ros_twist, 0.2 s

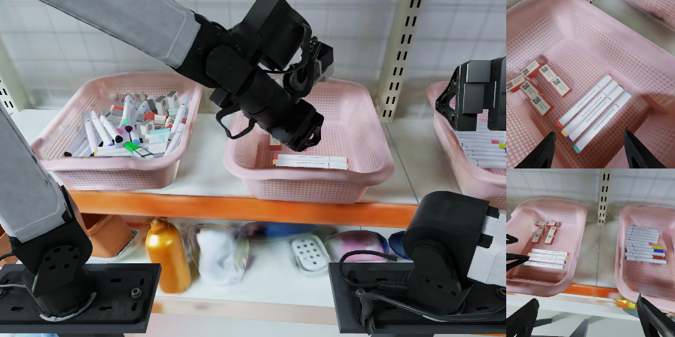R 108 -271 234, 84 3 -54, 3 -100 -1, 92. L 242 -82 116, 51 -50 -70, -76 -65 -9, 63. Camera -246 -16 425, 78 2 -62, 1 -100 -2

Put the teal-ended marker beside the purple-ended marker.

finished: true
